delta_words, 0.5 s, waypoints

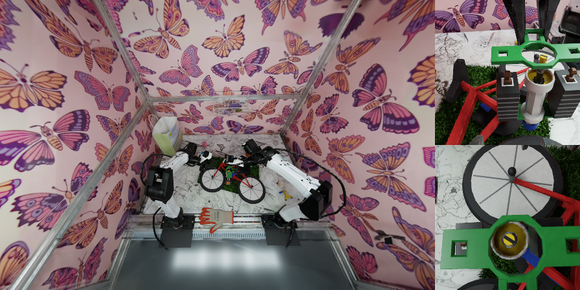R 98 668 354, -57 82 4, 9 1 100, 24. L -31 684 401, 96 25 -14, -15 0 -99, 41. Camera 883, -1 77 64, 100 2 0

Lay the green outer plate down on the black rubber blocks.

R left 7 down 11 near 4 tipaway 1 ccw 2 tipleft 3 close 24 L right 0 tipaway 0 close 1
